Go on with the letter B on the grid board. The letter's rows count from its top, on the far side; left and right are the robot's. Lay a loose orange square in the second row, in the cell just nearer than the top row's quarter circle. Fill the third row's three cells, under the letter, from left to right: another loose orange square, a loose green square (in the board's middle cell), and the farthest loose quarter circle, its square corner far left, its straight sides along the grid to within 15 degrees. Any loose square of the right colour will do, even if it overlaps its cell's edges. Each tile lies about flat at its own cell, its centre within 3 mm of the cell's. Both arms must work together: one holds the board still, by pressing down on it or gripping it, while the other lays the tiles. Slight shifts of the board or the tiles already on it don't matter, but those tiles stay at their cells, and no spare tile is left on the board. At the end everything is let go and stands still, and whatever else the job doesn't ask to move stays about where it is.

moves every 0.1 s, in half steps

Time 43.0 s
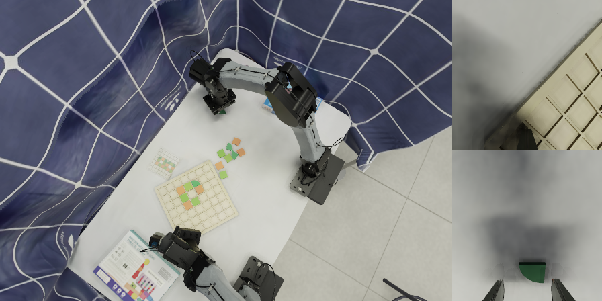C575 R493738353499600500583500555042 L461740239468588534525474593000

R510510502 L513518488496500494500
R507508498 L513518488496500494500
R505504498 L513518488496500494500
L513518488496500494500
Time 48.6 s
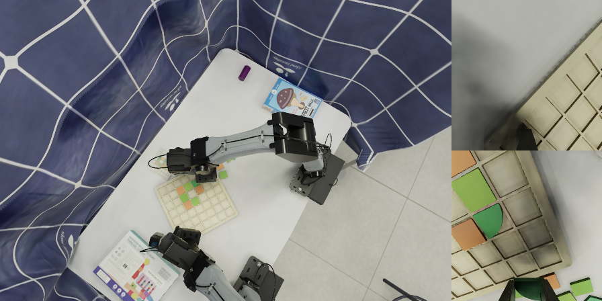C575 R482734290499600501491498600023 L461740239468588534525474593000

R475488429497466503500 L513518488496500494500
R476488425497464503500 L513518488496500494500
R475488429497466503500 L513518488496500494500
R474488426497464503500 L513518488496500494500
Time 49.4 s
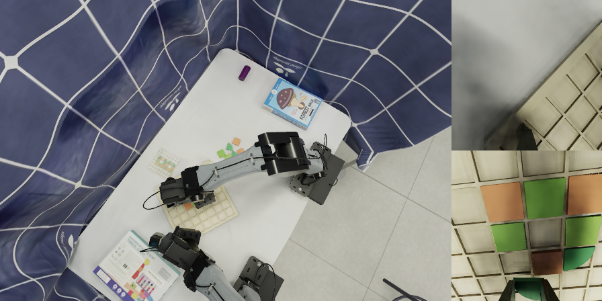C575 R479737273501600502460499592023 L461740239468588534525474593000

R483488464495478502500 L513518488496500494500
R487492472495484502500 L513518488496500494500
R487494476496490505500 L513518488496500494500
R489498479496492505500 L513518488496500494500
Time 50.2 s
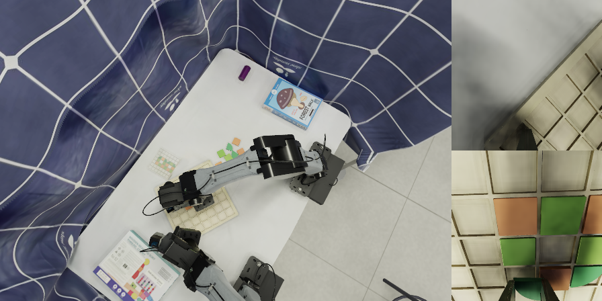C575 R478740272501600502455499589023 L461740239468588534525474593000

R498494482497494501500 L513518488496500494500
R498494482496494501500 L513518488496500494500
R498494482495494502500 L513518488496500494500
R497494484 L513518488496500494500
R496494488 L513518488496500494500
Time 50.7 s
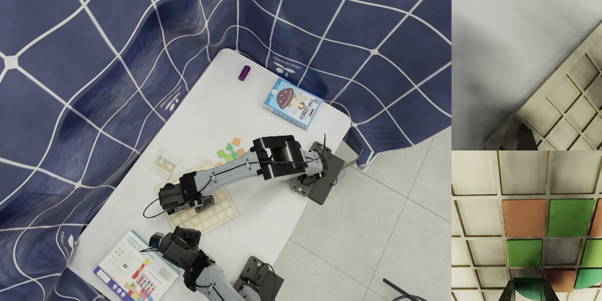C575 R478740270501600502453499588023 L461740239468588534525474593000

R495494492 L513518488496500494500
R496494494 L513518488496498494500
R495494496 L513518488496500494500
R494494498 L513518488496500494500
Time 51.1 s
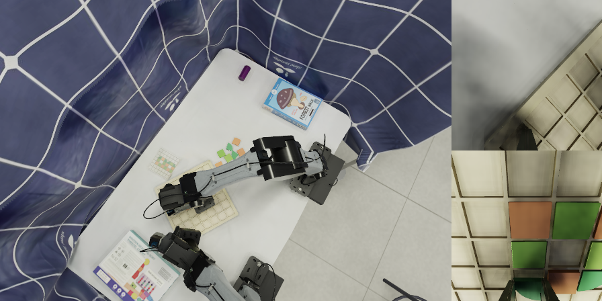C575 R478740270501600501453500588023 L461740239468588534525474593000

R496494499 L513518488496500494500
R496494499 L513518488496500494500
R496494499 L513518488496500494500
R496494499 L513518488496500494500
R496494499 L513518488496500494500
R496494501 L513518488496500494500
R496494499 L513518488496500494500
R496494499 L513518488496500494500
R498496499 L513518488496500494500
R498496499 L513518488496500494500
L513518488496500494500
L513518488496500494500
L513518488496500494500
L513518488496500494500
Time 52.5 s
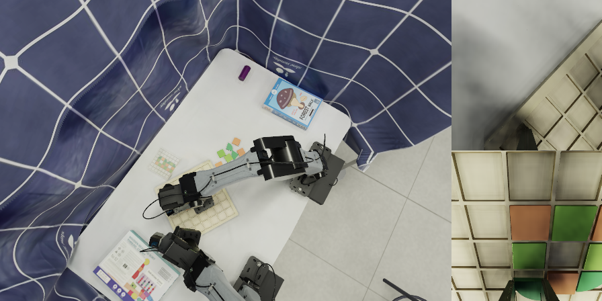C575 R477740269501600500453500588023 L461740239468588534525474593000

R500498500502502501515 L513518488496500494500
R500498500502502501515 L513518488496500494500
R499498502500502500509 L513518488496500494500
R501498504 L513518488496500494500
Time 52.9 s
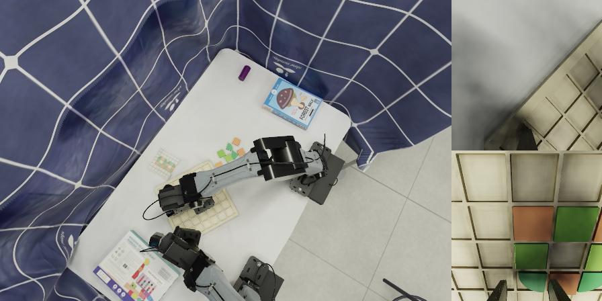C575 R477739269501600500452500588037 L461740239468588534525474593000

R501498504 L513518488496500494500
R501498504 L513518488496500494500
R497486503501502504500 L513518488496500494500
R493472502499500508500 L513518488496498494500
R487450500497500514500 L507508494497500497500
R485434499495500519500 L500498500500500500500
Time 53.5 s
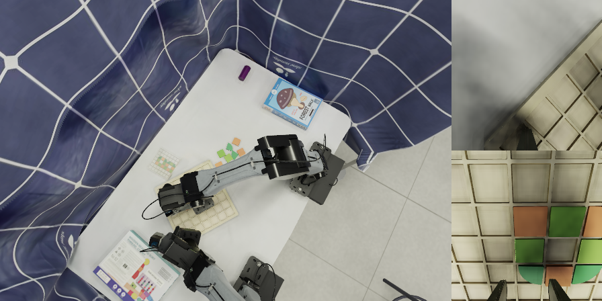C575 R477737269498600499453500588037 L461740239468588534525474593000

R496428505498500512523 L493476506506500507500
R510430514500500500523 L487452512514500514500
R527434520503500492510 L490424503510500508540
R536434524503500492500 L498410489501500498540
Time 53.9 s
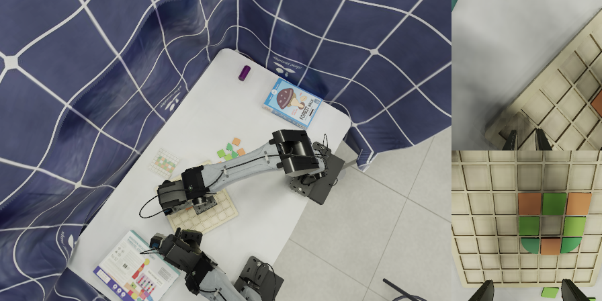C575 R479723269496600499453499588060 L464736238470589534525473593028

R526448522502500494500 L486410491500500500540
R509462516 L468414501505500510521
R502480511 L475434499503502510511
R509492512501498496500 L481448495502502507500
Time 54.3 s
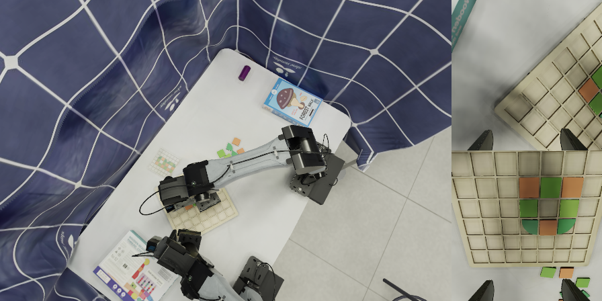C575 R481718271498600499454500589060 L464728236473591532523474594059

R507490511 L480448497501502509500
R504488512501498496500 L479448499503502510500
R502488511 L479448499503502510500
R502490511 L480450497503502510500
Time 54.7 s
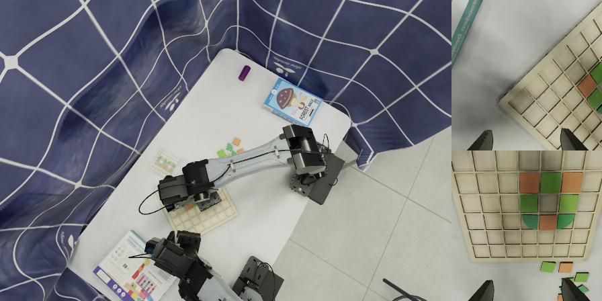C575 R482716271499600500454500589060 L464725235474592530523475594059

R505496510 L479454499503502510500
R503496510 L478458503504502512500
R503498510 L479464505504502512500
R503498510 L480466503505500510500
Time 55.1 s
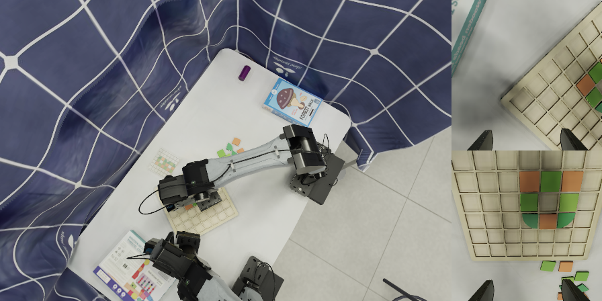C575 R482716271499600500454500589060 L464724234475592530523475594059

R501498509 L480466503505500510500
R503498510 L480466503505500510500
R501498509 L484472503503502510500
R502498505 L493486502
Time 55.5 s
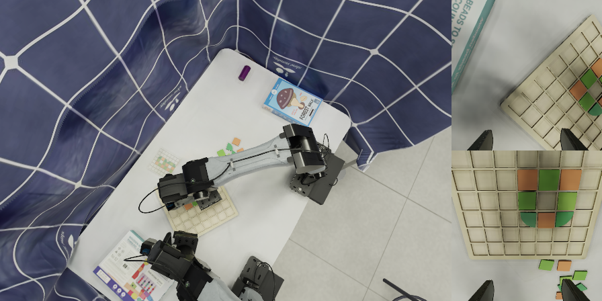C575 R482716272500600500453500588060 L462720235471590532524475594059

L498494499
L498498499
hold
hold
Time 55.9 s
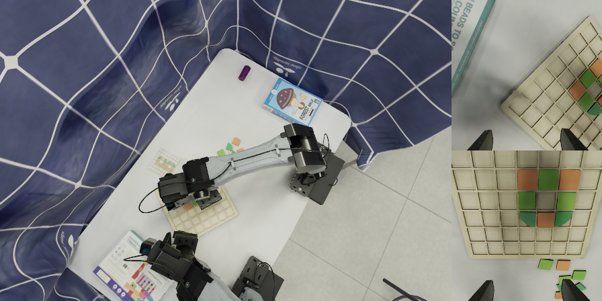C575 R482715272499600500453500588060 L462720235471590532525475593059

hold
hold
hold
hold
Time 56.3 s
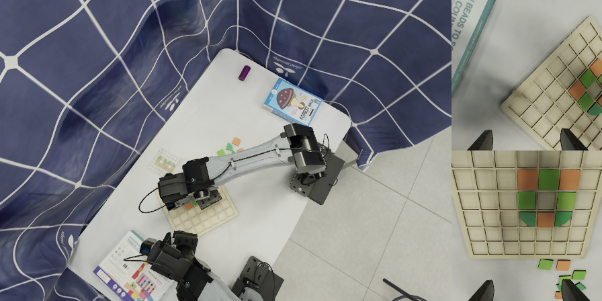C575 R482715272499600500453500588060 L462720235471590532525475593059

hold
hold
hold
hold
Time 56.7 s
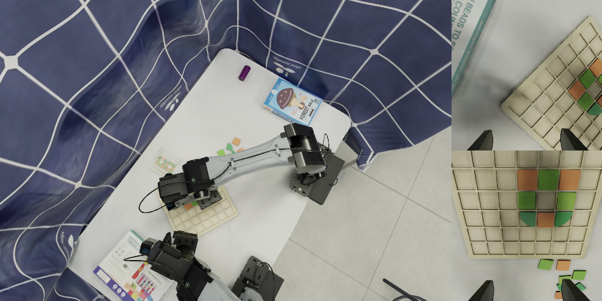C575 R482715272499600500453500588060 L462720235471590532525475593059

hold
hold
hold
hold
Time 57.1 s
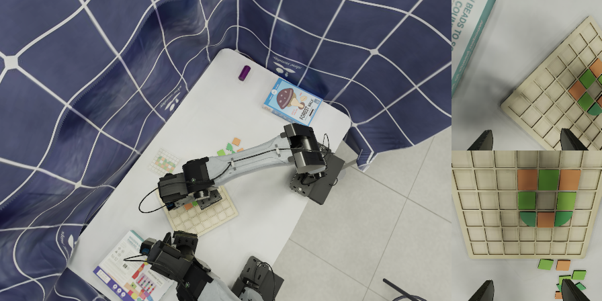C575 R482715272499600500453500588060 L462720235471590532525475593059

done
